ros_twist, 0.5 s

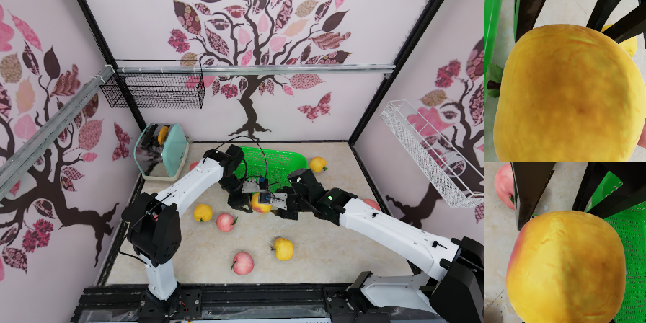R 272 -49 164, 37 51 -77, 92 -12 37, 47. L 277 37 154, -19 -52 -83, -98 10 17, 46. Camera -61 67 795, 65 -1 -76, -2 -100 0

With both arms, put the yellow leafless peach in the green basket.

right_twist: {linear: {x: 0.040, y: -0.001, z: 0.015}, angular: {x: -0.02, y: -0.18, z: 0.08}}
right_gripper: {position: 0.046}
left_twist: {linear: {x: 0.040, y: -0.010, z: 0.009}, angular: {x: 0.00, y: -0.16, z: 0.07}}
left_gripper: {position: 0.046}
